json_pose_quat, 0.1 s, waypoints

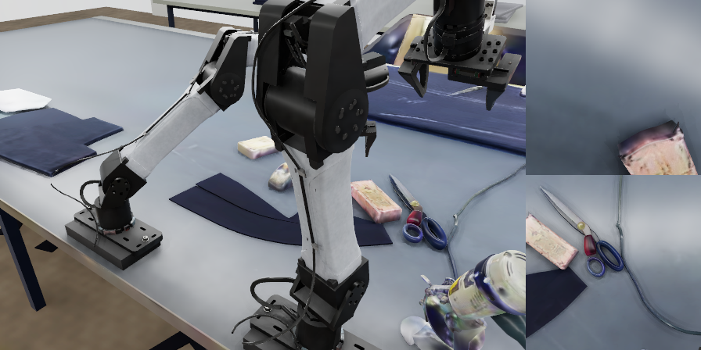R 277 -282 326, 49 -3 -87, -4 -100 1, 95. L 452 -38 88, 18 -6 -98, 43 -89 14, 94. Camera -377 -412 535, 70 52 -50, 59 -80 0
{"right": {"position": [0.277, -0.282, 0.326], "rotation": [0.008, 0.967, -0.019, 0.255], "gripper": 0.095}, "left": {"position": [0.452, -0.038, 0.088], "rotation": [0.052, 0.969, 0.229, 0.078], "gripper": 0.094}}

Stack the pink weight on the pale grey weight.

{"left": {"position": [0.409, -0.117, 0.080], "rotation": [0.056, 0.915, 0.391, 0.082], "gripper": 0.095}}
